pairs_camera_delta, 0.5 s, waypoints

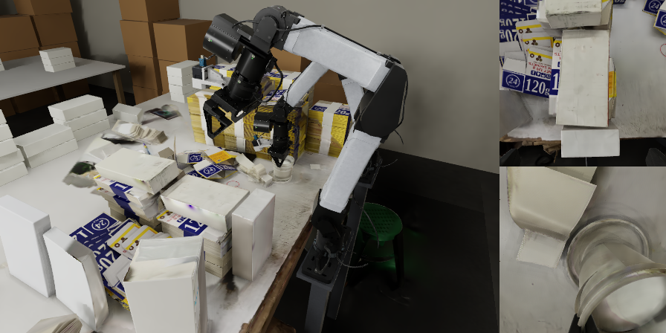R 117 -9 1241, 1 80 61, 47 -54 70, 4. L -58 -95 712, -40 64 66, 49 -46 74, 95. Camera 715, 0 -86 -51

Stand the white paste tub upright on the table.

R: position x=+28 y=-17 z=-85 rotation rx=+0.5 ry=-7.0 rz=-2.4 grip=-4
